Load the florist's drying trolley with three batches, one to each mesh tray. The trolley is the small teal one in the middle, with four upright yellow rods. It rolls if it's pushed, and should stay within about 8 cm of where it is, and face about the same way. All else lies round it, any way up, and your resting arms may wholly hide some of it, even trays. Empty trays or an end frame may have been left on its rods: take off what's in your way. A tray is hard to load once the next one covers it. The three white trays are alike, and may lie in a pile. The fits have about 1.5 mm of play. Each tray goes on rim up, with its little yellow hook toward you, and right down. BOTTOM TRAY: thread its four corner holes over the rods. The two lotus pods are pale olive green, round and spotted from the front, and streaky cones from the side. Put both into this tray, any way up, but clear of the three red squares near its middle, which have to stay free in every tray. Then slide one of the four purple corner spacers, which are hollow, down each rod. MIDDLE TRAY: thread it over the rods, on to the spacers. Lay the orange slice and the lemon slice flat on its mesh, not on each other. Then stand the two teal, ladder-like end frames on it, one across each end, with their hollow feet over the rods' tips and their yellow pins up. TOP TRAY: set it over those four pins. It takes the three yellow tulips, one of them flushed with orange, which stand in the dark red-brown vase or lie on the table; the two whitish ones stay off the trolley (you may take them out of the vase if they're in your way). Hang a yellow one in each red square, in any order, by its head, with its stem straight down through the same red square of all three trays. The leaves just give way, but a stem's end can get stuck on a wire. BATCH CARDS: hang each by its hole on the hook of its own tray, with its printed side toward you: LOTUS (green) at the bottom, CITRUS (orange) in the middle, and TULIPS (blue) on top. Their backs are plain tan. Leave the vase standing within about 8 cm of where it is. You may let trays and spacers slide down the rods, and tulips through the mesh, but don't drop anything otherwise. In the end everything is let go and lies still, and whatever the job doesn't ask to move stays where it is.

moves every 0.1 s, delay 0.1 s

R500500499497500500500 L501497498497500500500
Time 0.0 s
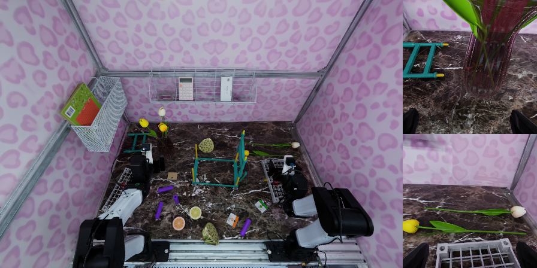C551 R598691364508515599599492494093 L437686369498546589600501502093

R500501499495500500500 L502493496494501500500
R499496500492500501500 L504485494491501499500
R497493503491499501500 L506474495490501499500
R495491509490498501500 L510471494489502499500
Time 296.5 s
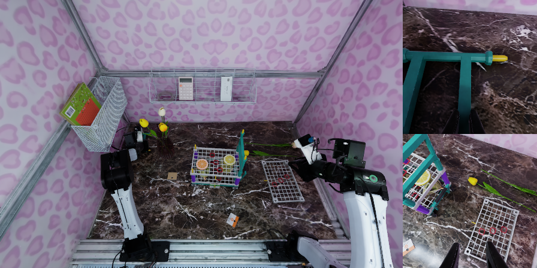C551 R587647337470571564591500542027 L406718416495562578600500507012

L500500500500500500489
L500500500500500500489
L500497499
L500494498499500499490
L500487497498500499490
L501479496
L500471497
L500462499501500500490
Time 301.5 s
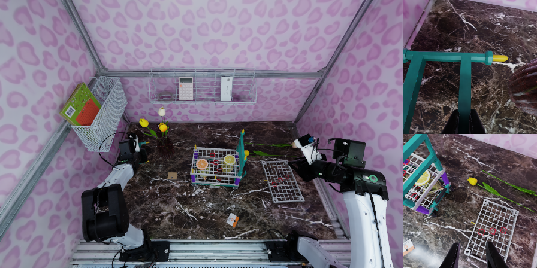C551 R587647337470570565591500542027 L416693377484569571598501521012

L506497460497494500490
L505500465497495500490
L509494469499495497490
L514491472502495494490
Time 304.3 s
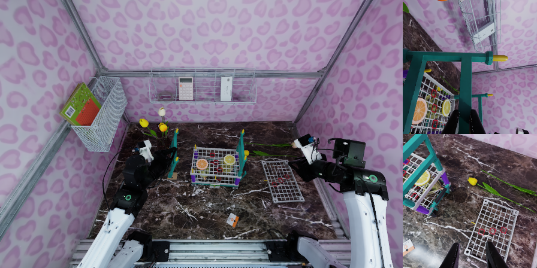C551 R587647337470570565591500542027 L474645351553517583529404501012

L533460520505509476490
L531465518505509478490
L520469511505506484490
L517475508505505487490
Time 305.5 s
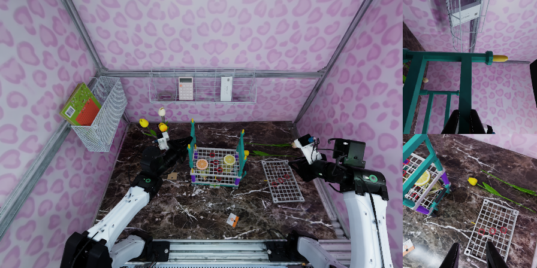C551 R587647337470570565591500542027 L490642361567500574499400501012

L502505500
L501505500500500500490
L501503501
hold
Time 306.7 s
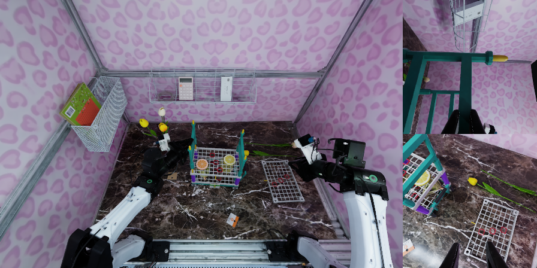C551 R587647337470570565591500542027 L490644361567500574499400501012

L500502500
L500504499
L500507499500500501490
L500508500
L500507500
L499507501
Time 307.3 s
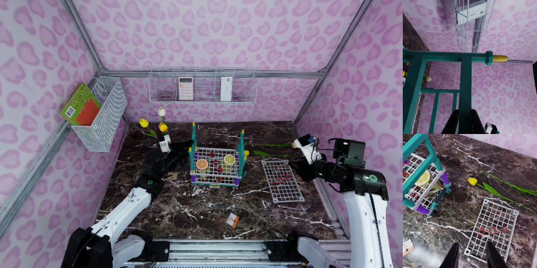C551 R587647337470570565591500542027 L490647361568501574499400502012

L499507501
L499508501
L500507501
L500509500
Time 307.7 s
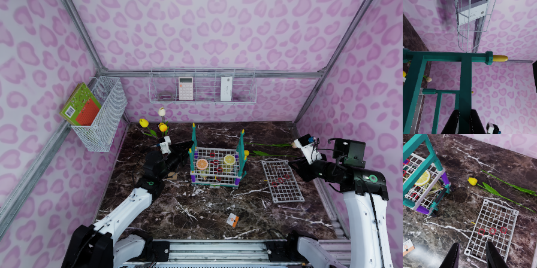C551 R587647337470570565591500542027 L490648361568500574499400501012

L500512501
L500513501
L500510501
L499508500
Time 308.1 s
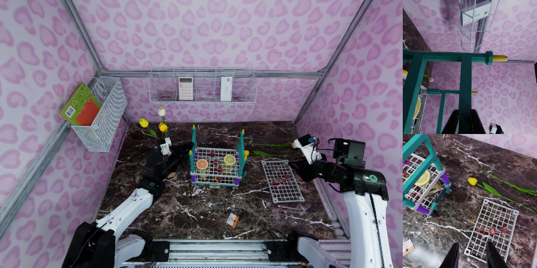C551 R587647337470570565591500542027 L491652361568501574499400502012

L499507500
L499507500
L499507500
L499505500
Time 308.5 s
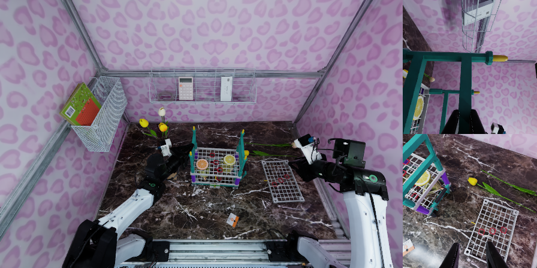C551 R587647337470570565591500542027 L490654361568500574499400501012

L499503500
L499502500
L499502500
L499502500
L499502500
L500502500
L500502500
L500502500
hold
L500502500
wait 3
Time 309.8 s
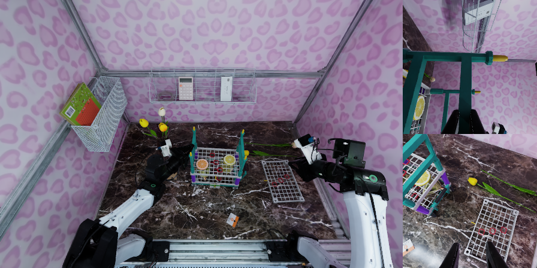C551 R587647337470570565591500542027 L491654361568500574500400501012

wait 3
R503508506501503499500 L500501500500501500517
R506516513501506498500 L500501500500501500517
R508528518501510498500 L501501500500501500514
R509531522502513498500
R509520518503511498500
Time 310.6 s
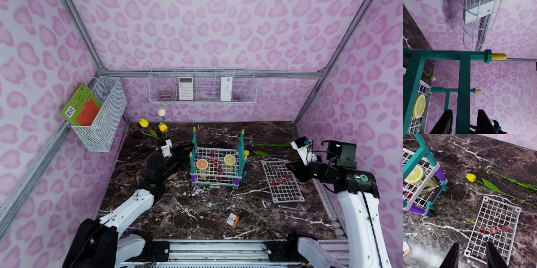C551 R587655339473573563592501539027 L491655360569501573500400501027

R509519516504512498500 L496500498
R507521515505512498500 L493501494499500500500
R505525512503510498500 L493501493
R505527511503511499500 L490499487500500501500
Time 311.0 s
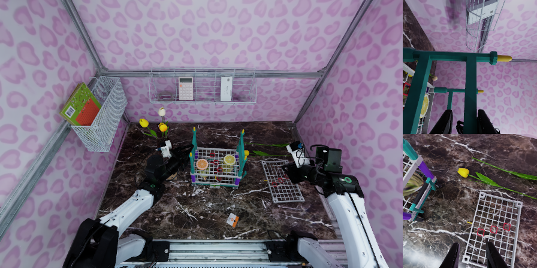C551 R588666341479574564595501531027 L490656360568502573500400502027

R506527512504512498500 L487499482501501503500
R505524510504510499500 L487502483500501503500
R505525508504511499500 L484506483502500507510
R505526508506512499500 L482512484503498510510
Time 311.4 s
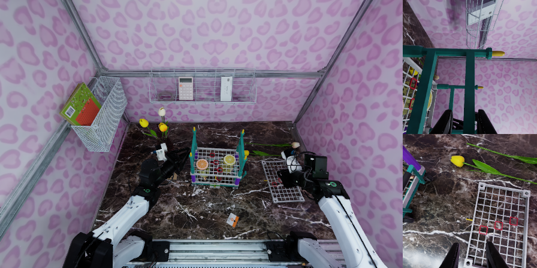C551 R588679342484576563597501523027 L485656356568502573502400501029

R503523506506511499500 L483513485503498511506
R504525504506511499500 L482516487505497514515
R505524505507512499500 L480520488505497517515
R505521504506510499500 L481522490504497516507
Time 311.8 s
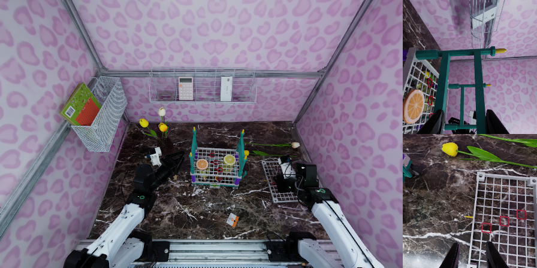C551 R587691340489576563599502516027 L479660352565506576513401497047

R504523503506509499500 L480526489504497518513
R503524504507509499500 L480529487504497520513
R502518504506507499500 L484524489503498517507
R502515506505506499500 L488525488503500518505
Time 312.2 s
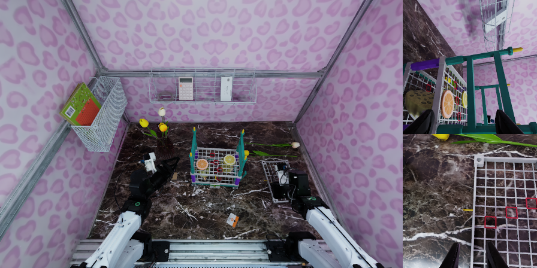C551 R587703337493577563599501510027 L472668349560514579529405495063

R502512511505505499500 L491526486503502520505
R502516508502503498500 L501528482502506521500
R503517505500503498500 L510525480502510522500
R503506507502503498500 L521521478502515521500
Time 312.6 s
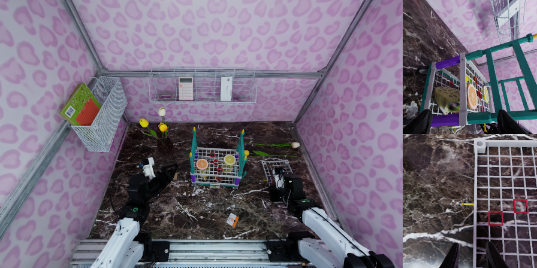C551 R586710337494578562600501508027 L469675345558522579546412491067

R503499508504502499500 L526519476502518521500
R502495507504502499500 L526516474502519520500
R503496505503502499500 L525512474504519520500
R503497504502502499500 L523506474505520519500
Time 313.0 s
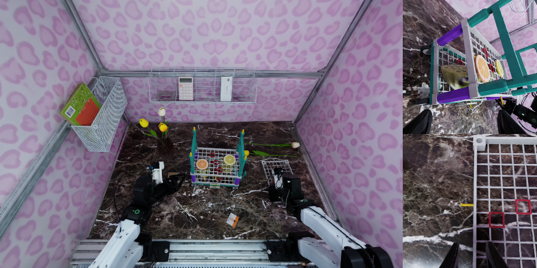C551 R586711338495578563600501507027 L477682337566534567560422481067

R503497504502502499500 L522502474507520518500
R503498503 L520502474508520517500
R502498502 L519503472508520517500
L516504471508520516500
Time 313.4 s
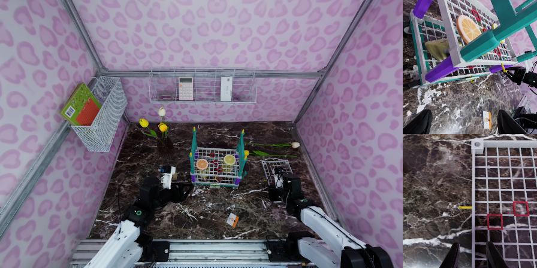C551 R587711338496577564600500506027 L484685329573543553566434464067

L514502471508520516500
L511502471509520515500
L510501471509521515500
L508501473509520515500
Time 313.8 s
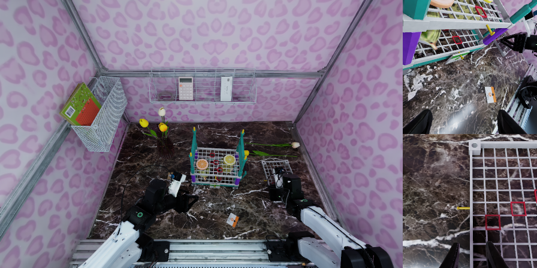C551 R587711339497577564600500505027 L489688319577552539564446445067

L507500475509520515500
L508496483509519517500
L509494489509518518500
L513492497508517519500
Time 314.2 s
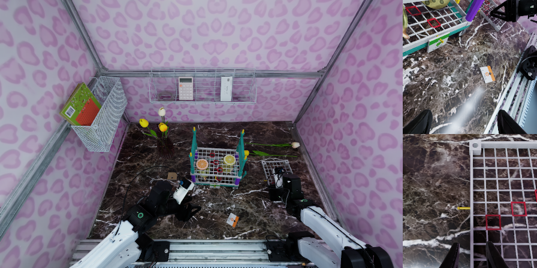C551 R587711339497577564600500505027 L493687312576559526556460428067

L514493500507517520500
L515493503507517520500
L516494503508517520500
L515496501508518519500
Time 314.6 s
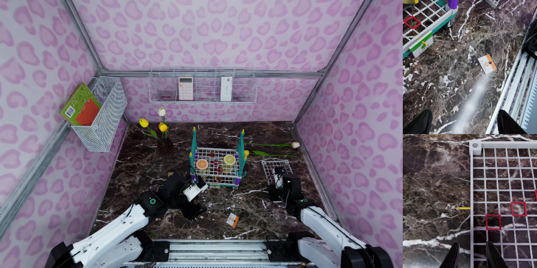C551 R587711339497577564600500505027 L500686312567573515548473416067

L516498501508518519500
L516500500507519519500
L517502500507519519500
L516503498507520518500
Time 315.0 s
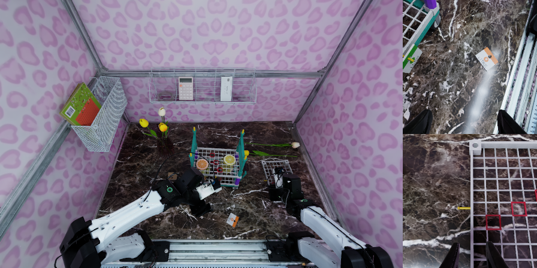C551 R587711339497577564600500505027 L507686313555583508533486407067

L516505497507520518500
L515507496507520518500
L516508495506520518500
L515509494506521518500
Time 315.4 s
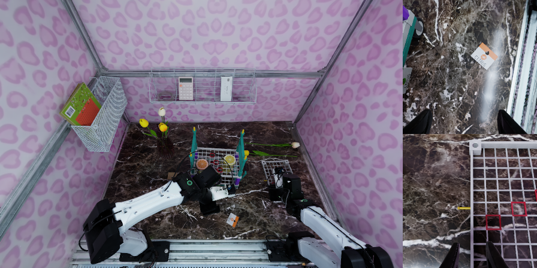C551 R587711339497577564600500505027 L516689312542591502514496401067

L515510494506521518500
L514511492506521518500
L513513491505522518500
L511514490505522518500
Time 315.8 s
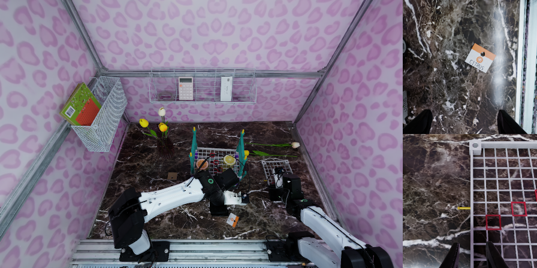C551 R587711339497577564600500505027 L524693310528596499492502400067

L511515489505522518500
L510516488505522517500
L510516487504522517500
L509516488504520515500
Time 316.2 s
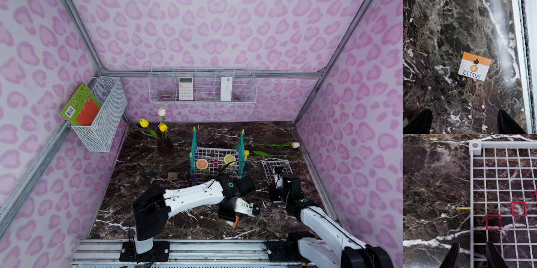C551 R587711339497577564600500505027 L531699307515599499469503405067

L508515490504516513500
L504512491503512510500
L502510494502508508500
L500508496501506506500
